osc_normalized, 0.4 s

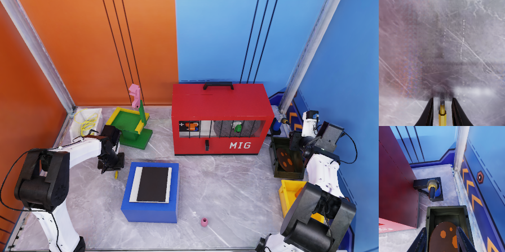R 400 -478 202, 84 -6 -54, -10 -99 -5, 38. L 364 252 16, 18 1 -98, 7 -100 0, 24. Camera -127 -58 873, 65 -1 -76, -1 -100 0

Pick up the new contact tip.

[0.045, 0.016, 0.029, -0.018, -0.034, 0.051, 0.20, 0.000, 0.000, 0.000, 0.000, 0.000, 0.000, 0.48]
